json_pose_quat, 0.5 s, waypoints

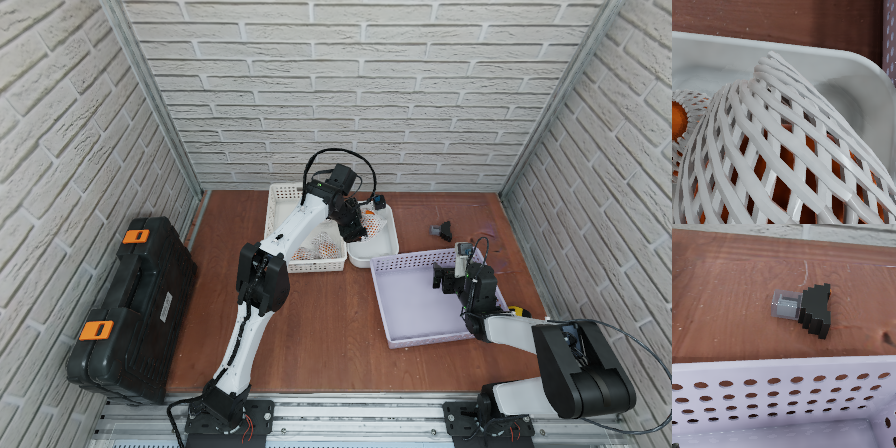R 371 -282 91, 90 -1 -43, 3 -100 7, 93. L 468 -16 142, 21 -52 -83, -97 -22 -11, 75. Camera -130 58 897, 63 0 -78, 1 -100 0
{"right": {"position": [0.371, -0.282, 0.091], "rotation": [0.023, 0.844, 0.031, 0.535], "gripper": 0.093}, "left": {"position": [0.468, -0.016, 0.142], "rotation": [0.141, 0.736, -0.610, 0.257], "gripper": 0.075}}

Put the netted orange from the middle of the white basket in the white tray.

{"left": {"position": [0.471, -0.037, 0.140], "rotation": [0.145, 0.741, -0.597, 0.271], "gripper": 0.064}}
